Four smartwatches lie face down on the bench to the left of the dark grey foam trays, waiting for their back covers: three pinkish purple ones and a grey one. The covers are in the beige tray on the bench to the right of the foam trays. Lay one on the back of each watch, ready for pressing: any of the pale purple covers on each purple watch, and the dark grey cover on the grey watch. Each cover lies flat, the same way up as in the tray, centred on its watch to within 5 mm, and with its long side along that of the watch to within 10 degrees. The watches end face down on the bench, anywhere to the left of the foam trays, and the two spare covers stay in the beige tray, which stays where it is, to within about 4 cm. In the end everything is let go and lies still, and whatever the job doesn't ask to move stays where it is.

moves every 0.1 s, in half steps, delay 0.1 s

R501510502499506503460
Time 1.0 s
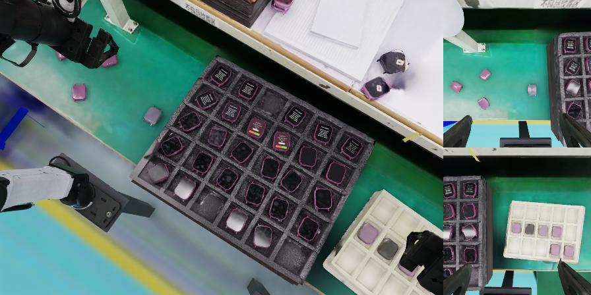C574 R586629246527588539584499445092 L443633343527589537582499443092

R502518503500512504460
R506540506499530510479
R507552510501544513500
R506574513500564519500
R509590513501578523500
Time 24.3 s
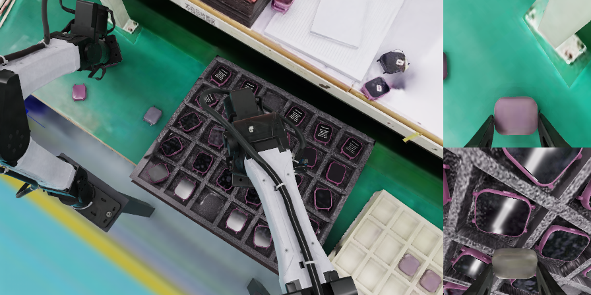C574 R514676286499600497497497400044 L422699375487587548596499528045

R500502500500504500504 L501528483492506498500
L502530482490504499500
L502528482490504499500
L504528481492506498500
L504524483493506500500
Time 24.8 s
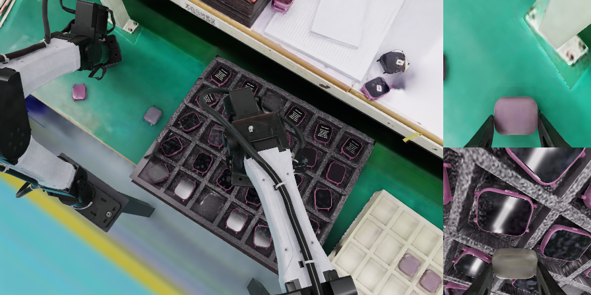C574 R514676286499600497497497400044 L421700375487587547596499528045

R502502499500502500490 L504516488494504499500
R502502499500500500504 L503508493
L502504496
R502502496 L501504497
R501502494
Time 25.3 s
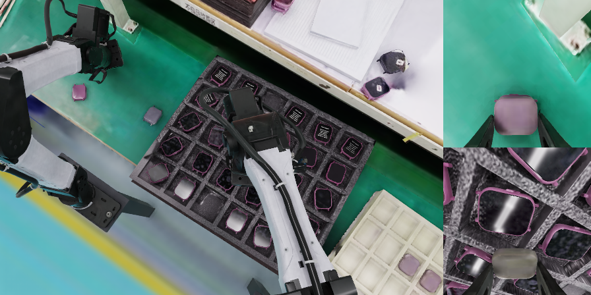C574 R514676287499600498496498400044 L422702374489589545597499526045

R501502494
R501502494
R502502496499500498523 L500500500501500502523
R501502494499500498523 L500500500500500500523
R501500497499500498513 L500500500500500500513
hold
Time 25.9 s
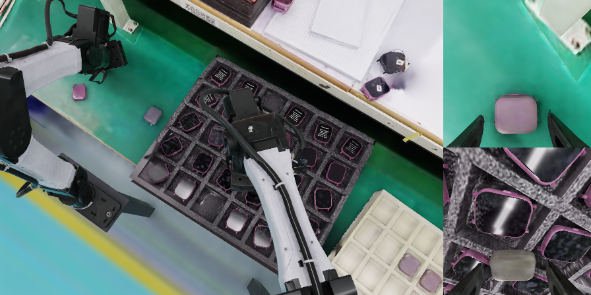C574 R514677286499600497496497400066 L422703373489589545597499526067

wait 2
R500488500503500501500 L499490503503500501500
R500478500506500501500 L500482504504500500500
R499454503514500503500 L501464509511500498500
R499430503520500506500 L501446513517500496500
R532416487519502504500 L494424502519500497500
R563414469517504504500 L484414486517502496500
R606444446506508501483 L496420446507510500500
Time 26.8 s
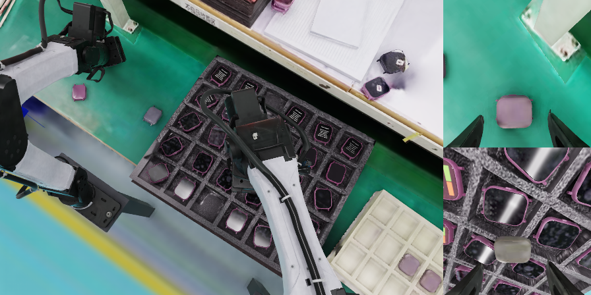C574 R515670285498600504496503400066 L422696374490586550597497526067

R641476430500512500483 L514432415499518503500
R653500423494516499491 L559440407497530502500
R650504420493516497500 L596442412497540502500
R647504422496518498500 L612448418496552500500
R647504422498518497500 L613446425497556499500
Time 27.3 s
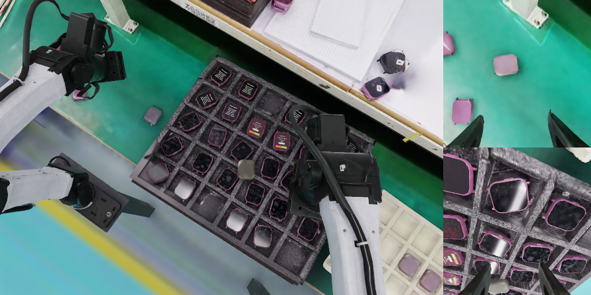C574 R543667269499600500480499402049 L431685355497588547600500507067

R648510423501518497500 L617436431502562496500
R649516425504518495500 L625426436507566493500
R646528424504518495500 L626426433509568492500
R644536424504516495500 L624430427507568493500
R641548423502516496500 L620438420505570492500
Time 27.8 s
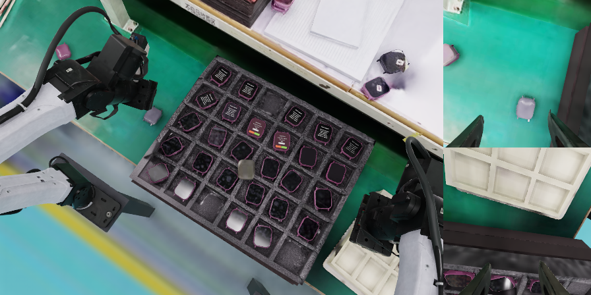C574 R574673254499600500459500409049 L455678338515590541593501462067

R638558425502516496500 L619440416506570491500
R631570427499516498500 L617448408505570492500
R623576428497516502500 L613456403501570494500
R597574437497514502500 L611462400500570496500
R577570446498512501500 L610462398500570496500
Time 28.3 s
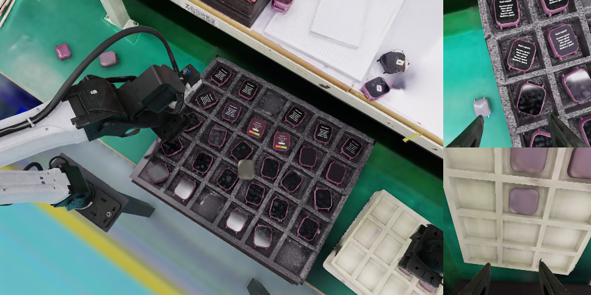C574 R602685239503600503443504418049 L479672318534589529564501423067

R542558461498506501500 L611460395500572493500
R517550470498504504500 L610460393500572493500
R504536481496502505500 L606466398500568493500
R502528484497502507500 L600472404500564493500
R505522485 L584488424498554494500
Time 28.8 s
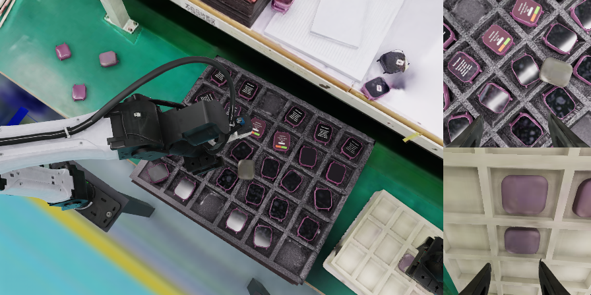C574 R608694234503600502439503421049 L500670297542590510522500403067

R506520487 L572500439499546491500
R505518490498500504500 L551504460499534491500
R502516489 L534502471497526492500
R504514488 L520492483497516492500
R505510490 L513488487498512494500
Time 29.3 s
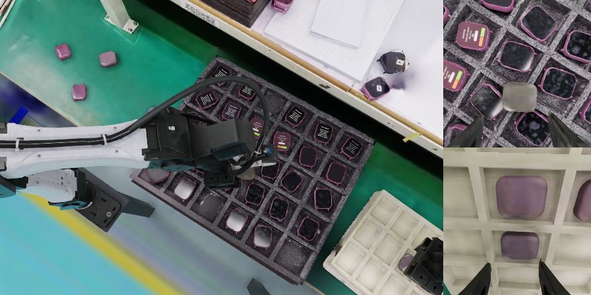C574 R608696234501600502439502421049 L510674288544590500499500400067

R505510490 L510488489497508495500
R505510490 L508488490498504497500
R505510490 L507490493
R505508492 L507490493
R502504496 L507488493
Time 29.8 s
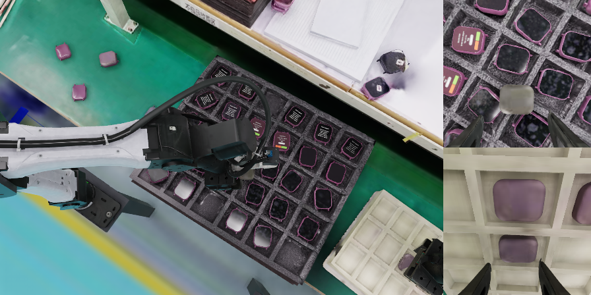C574 R609697233500600501439501421049 L510674287545589498496500400067

L508488495
L507488496
L506490498
L503494498
hold
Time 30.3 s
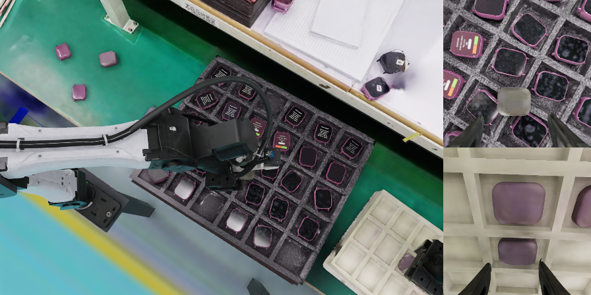C574 R609697233500600501439501421049 L511673286546589497495499400067

hold
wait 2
R502504499 L502508503500502500500
R502510496499500503500 L505516504
R501514494 L507526503500504500500
R500516496498500504500 L505536504
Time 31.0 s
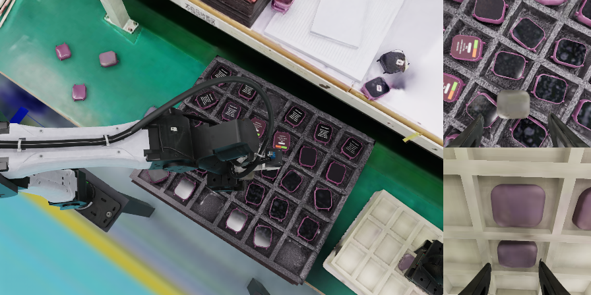C574 R609698232500600501439500421049 L513673286547588497495499400067

R497512499498498504500 L498542504500504504500
R497512499498498504500 L491548504500504507500
R497508499 L485546503500504507500
R498506501499500503500 L485540503500504507500
L483534504500502507500
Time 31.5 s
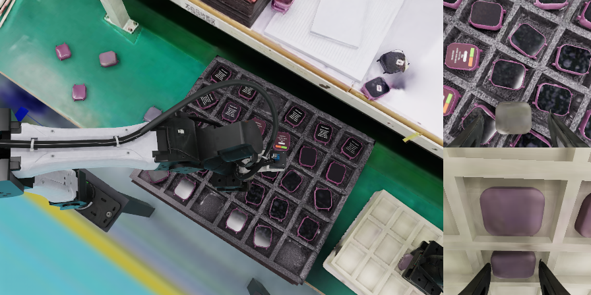C574 R609701232497600499439498421049 L515675286549587496493499400067

L483530504500502507500
L483530504500500507500
L483528504500500507500
L483528504500500507500
L486522504499500506500
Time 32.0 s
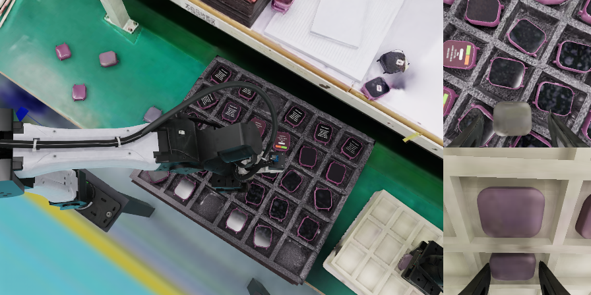C574 R609702232497600499439497421049 L515677286548588495492499400067

L492512505
L496504505
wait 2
R502498503
R502498503
R502498503
R504498502500500500488 L500500500500500500471
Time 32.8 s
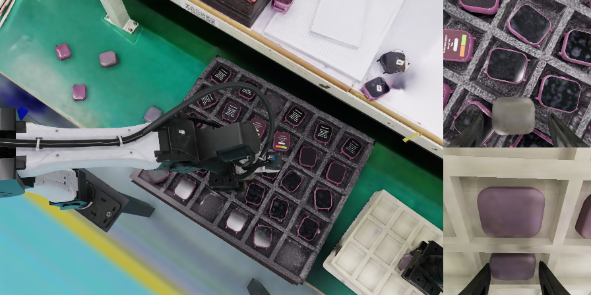C574 R609702232497600499439497421049 L513679286546589495492499400067

R504498502500500500488 L500500500500500500471
R501498502500500500493 L500500500500500500487
R500498500500500500493 L500500500500500500494
R500498500500500500493 L500500500500500500494
L500500500500500500494
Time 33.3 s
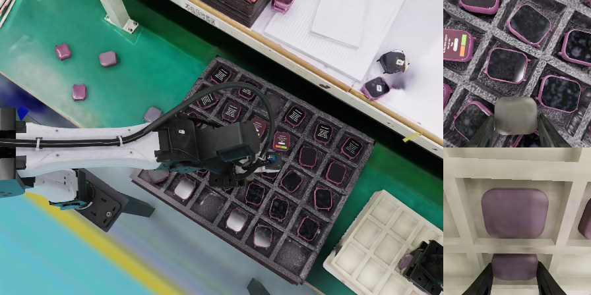C574 R609702232497600499439497421044 L513679286546589495492499400045

R503488501502500496504 L500492500501500497504
R505478504503500493500 L502484499
R512456507507500486490 L500468500502500492500
R518434510510500479504 L500450500503500486500
R498406518511498481500 L492428505504500483500
R472390527509498485500 L482412512504500483500
R429394546505492490500 L447426536502504492500
R398402566503488493500 L425442553501508494500
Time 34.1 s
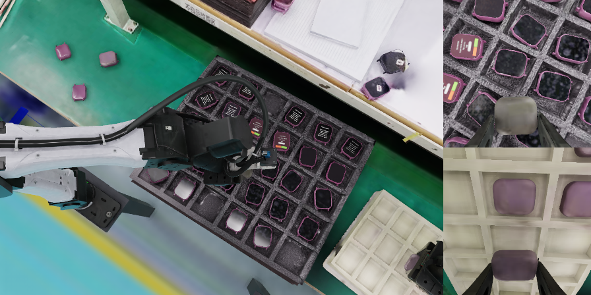C574 R606690233501600501440501420044 L510673288549587496492499400045

R376410570501484497500 L406460565501516497500
R373416568499482498500 L393482562501524502500
R370424567502482499500 L389498560500532504500
R367430567502480499500 L391500556501538502500
R364438566505480497500 L393498555502542496500
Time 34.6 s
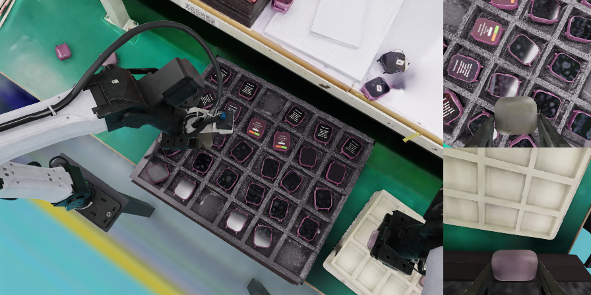C574 R579676247496600496456495411044 L488670305544590492490496401045

R363444567508480495500 L396496553503544491500
R358452563509482496500 L397500555506546487500
R355458560509482496500 L400506555507548486500
R354466558508484497500 L403522553507548486500
R352474558504484500500 L406536554509550487500
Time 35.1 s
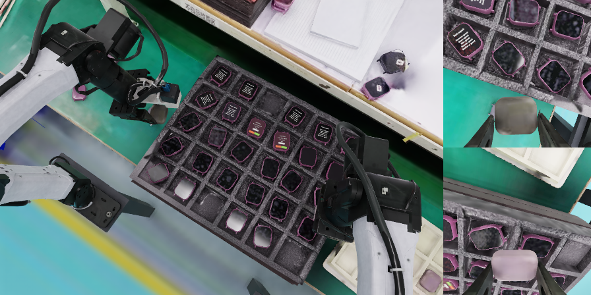C574 R549667262498600497476497403044 L462673320541590483475493403045

R360490560502484499500 L421550544509548487500
R367500560500482500500 L435560535510548489500
R397516557502484499500 L461564518506542491500
R423528554502486499500 L482564509506536494500
R455528541502492499500 L499548503504526495500
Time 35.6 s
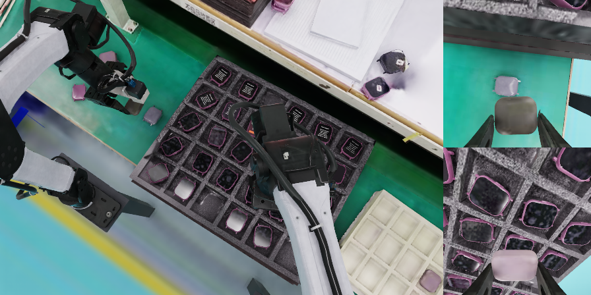C574 R522667275499600497492497400044 L447686329540588475454495411045

R470524534503494501500 L505534497502518499500
R484510520 L504518495502510499500
R488502510 L503508493
R490496507 L503502493
R489496505 L502500496
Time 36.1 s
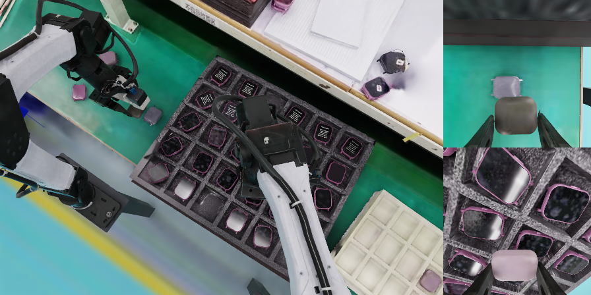C574 R519671280499600496494496400044 L446691329540588473447498415045

R489496505 L502500496
R491498504 L502500496
R492498503 L502500496
R496498500 L502500496
hold
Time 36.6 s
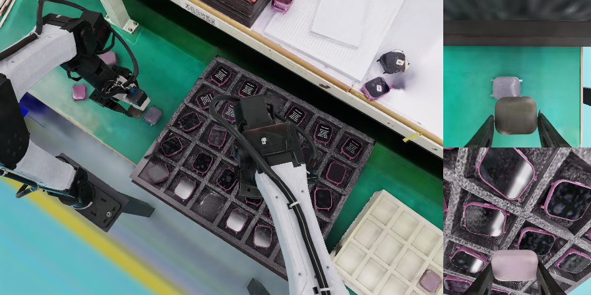C574 R518671280499600497495497400044 L447691329540588473447498415045

hold
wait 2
R496504505 L507508500
R493510512 L514518500500502500500
R490516518 L522530500498502501500
R489526524 L525536498497502502500
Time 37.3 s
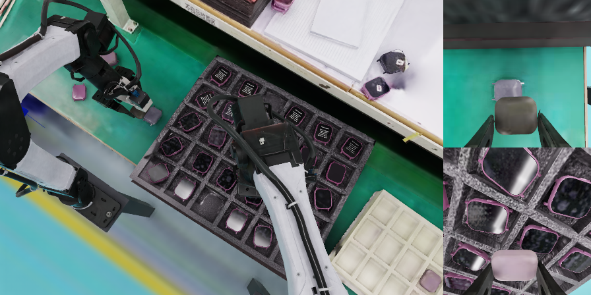C574 R517671281499600498496498400044 L448693329539588473444500417045

R488528522 L524536496
R490528518 L519532497
R493520514 L515526497494496502500
R494518513 L512520500496496500500
R497514509 L509514499496496500500
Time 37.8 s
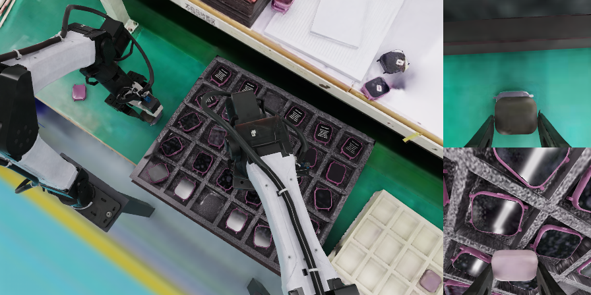C574 R515675285499600498496498400044 L453700329538588472442499419045

R498512508 L506510498496494500500
R499508506 L504506500497494499500
R498508504 L503504498
R499508503
R499508503
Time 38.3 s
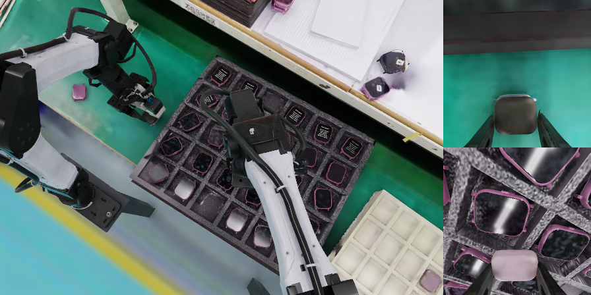C574 R514676286499600498495498400044 L453702329538588472442498418045

R501506502 L503498501
L504498502
L503498501
hold
hold
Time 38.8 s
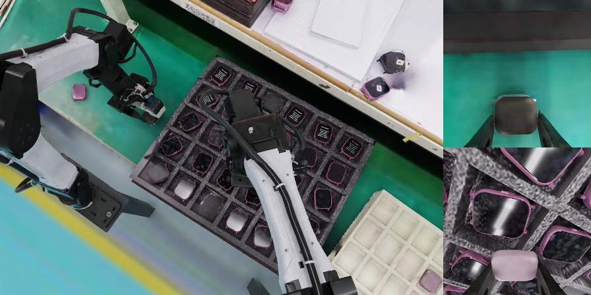C574 R514677286499600497495497400044 L453702329538588472443498418045

hold
hold
hold
hold
hold
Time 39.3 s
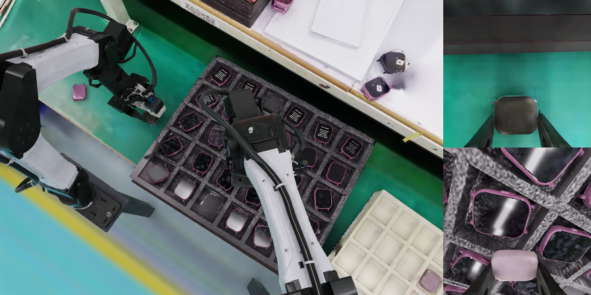C574 R514677286499600497495497400044 L454701329538588471444498417045

R501500502500500500523 L500500500500500500523
R501500502500500500523 L500500500500500500523
R500500500500500500513 L500500500500500500513
hold
hold
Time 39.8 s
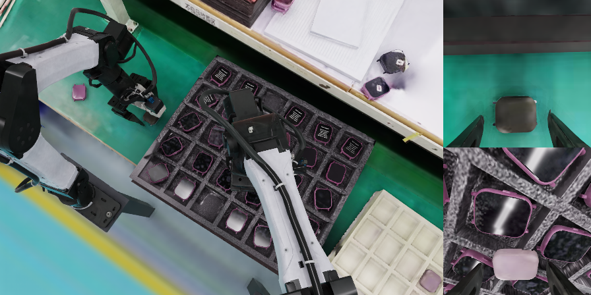C574 R514677286499600498495498400066 L454701329539588471444498417067

hold
R502492499503500501500 L501496502503500501500
R502482499506500501500 L500492504
R500458500511500502500 L503482508508500497500
R502436499518500502500 L505472511512502497500
R526418478518502502500 L505458516520502494500
R553406456517502504500 L506450520523500492500
R592432424508506502483 L506440513516500495493
R625472398497510499483 L505434504504498500493
R633500385491512497492 L509420496497490502500
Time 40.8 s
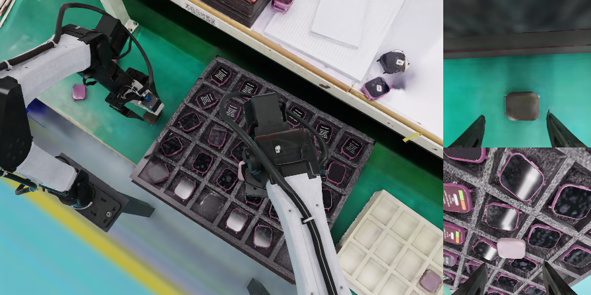C574 R523665280497600506491506401054 L454695330541588478444505417062

R629508383488512496500 L519404500495480503500
R627508383491514497500 L530394490495466503500
R628508384492516495500 L540394484494454506500
R628512384497516495500 L557408470494438506500
R627518383498514494500 L570424464494424506500
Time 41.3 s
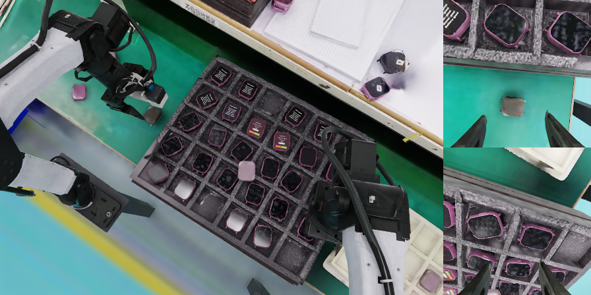C574 R551667259499600500473500404050 L459679324541588478457497410061

R626528385498514494500 L575444458494412509500
R624536386498512494500 L567464452489402512500
R620546387497510495500 L560484449484394515500
R615552387497510495500 L557492456485390517500
R612554390497508495500 L557494463489388516500
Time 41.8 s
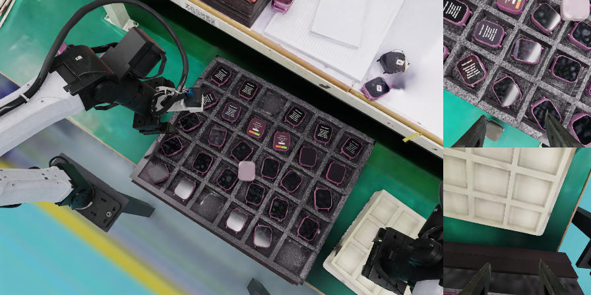C574 R579674237501600502453503412050 L478669312545589495498495400061

R609558392496508498500 L557490470495386515500
R601566394494508502500 L566482481500384512500
R593570397493508504500 L575470487507384507500
R568568413493506504500 L575468487509384506500
R550564430495504503500 L578466485511386502500
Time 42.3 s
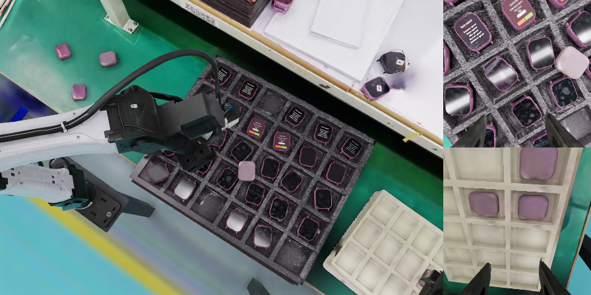C574 R604686217505600503440505420050 L493670298530595510553492415061

R520552454497500502500 L577470486513388499500
R495548467498500504500 L575474487514392496500
R479540478497498509500 L567484493515400493500
R477532484497498509500 L561492494515408490500
R480526484497498509500 L545502500515422490500
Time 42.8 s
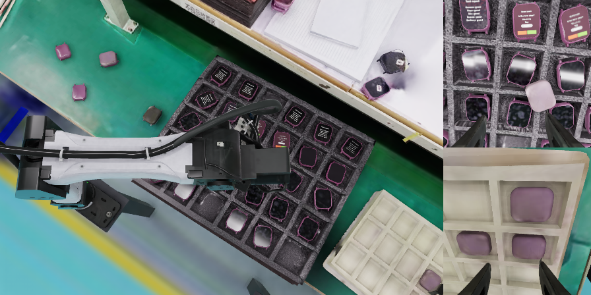C574 R610694211506600502438505422050 L506670290509597523592501460061

R481522486497500509500 L537506505515436490500
R481520486497500509500 L525504510515452493500
R482518488497500507500 L519500514515466493500
R482514488499500506500 L514494515513480494500
R482512488 L510488515513490494500
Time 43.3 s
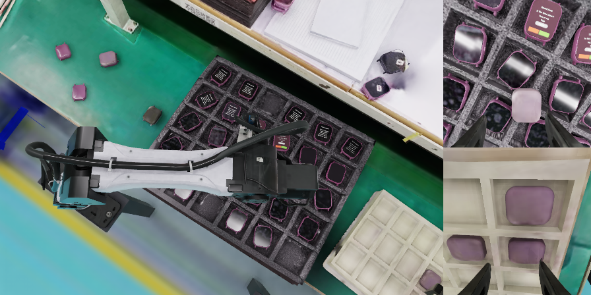C574 R610696211503600502438503422050 L510674288500596526600502493061

R482512488 L510484515514494496500
R484512489 L508484516512498497500
R484512489 L508484516512500497500
R487506491 L508486516512500497500
R494502494 L506488513511500498500
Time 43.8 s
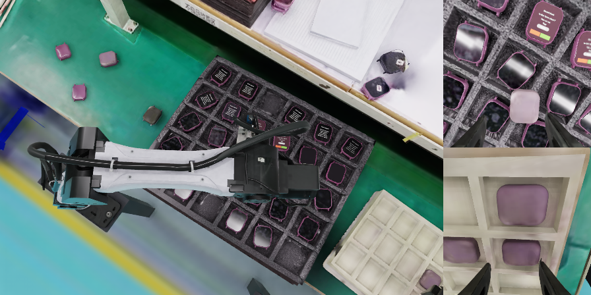C574 R608697210501600501438502422050 L511674289500596528600501496061

R496500498 L504492509509500499500
L502496506
hold
hold
hold
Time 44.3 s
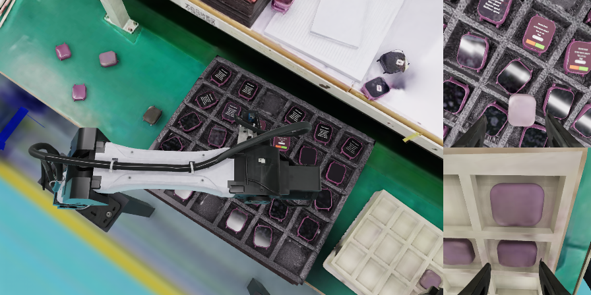C574 R608698209500600501438501422050 L512672290501595532600500496061

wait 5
R502500499500498500500 L503510493498502501500
R503504498 L506520491498506501500
R502510496499498503500 L507530486498508501500
R500516496498498504500 L506538484498508501500
R498518497497498507500 L499542487499508506500
R496522498498500508500 L495538489499508506500
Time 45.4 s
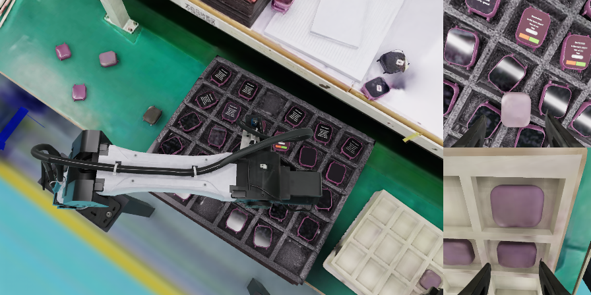C574 R608698209501600501439501421050 L514675289504595532600498495061

R496522498498500508500 L495532492499506506500
R496520498497500507500 L494528494500504507500
R498518497497500507500 L493522497499504506500
R499516498499500506500 L493520497499504506500
R499516498 L493516497
